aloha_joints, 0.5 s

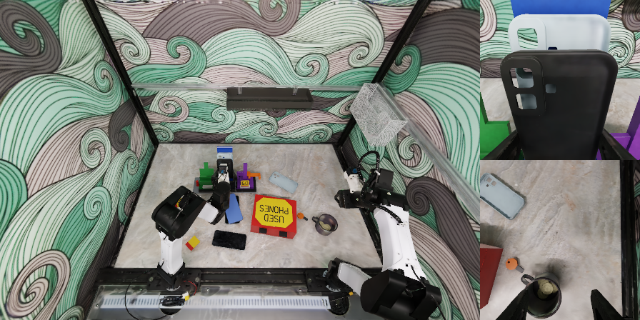R joints -20 65 59 -55 -12 -20, 266 -366 191, 52 3 -85, 6 -100 0, 60. L joints -33 111 39 63 -33 -6, 434 126 128, 99 0 -12, 0 -100 1, 74. Camera -120 60 894, 64 0 -77, 0 -100 1
[-0.581, 1.938, 0.681, 1.104, -0.581, -0.097, 0.79, -0.348, 1.128, 1.022, -0.962, -0.206, -0.355, 0.64]

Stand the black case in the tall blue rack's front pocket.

[-0.581, 1.934, 0.681, 1.101, -0.581, -0.097, 0.96, -0.348, 1.128, 1.022, -0.962, -0.206, -0.355, 0.65]
